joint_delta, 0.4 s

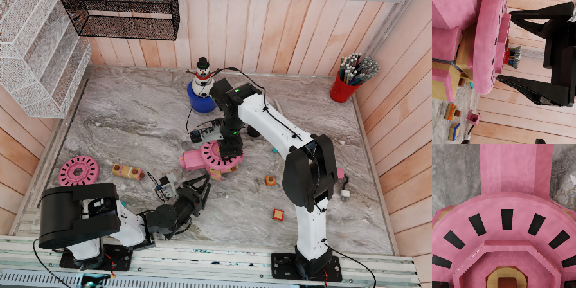R joints 34 119 106 -73 -11 -71, 329 -45 111, -5 20 -98, 96 27 1, 82. L joints -72 100 15 80 -37 -102, 205 -3 116, 82 -57 -8, 15 8 98, 43. Camera -91 -30 853, 50 1 -86, 4 -100 2

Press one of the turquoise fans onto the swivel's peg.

R500453494505499500501 L500500500500500500499
